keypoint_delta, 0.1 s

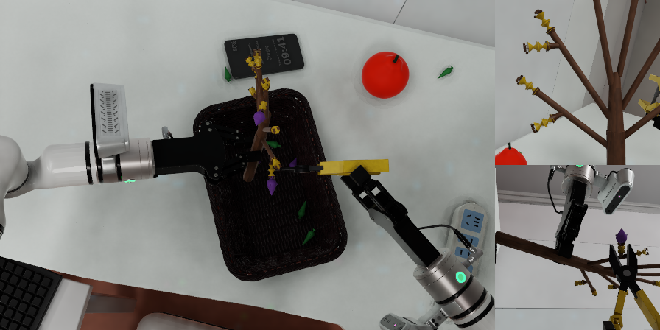R 140 724 163, -66 -14 74, 4 -99 -15, 49. L 5 783 219, 98 17 13, 17 -21 -96, 15. Camera 1005, 0 97 24, 100 0 0

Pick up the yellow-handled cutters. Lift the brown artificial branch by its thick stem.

R492500499500496499499505500 L498500501497504515502497487
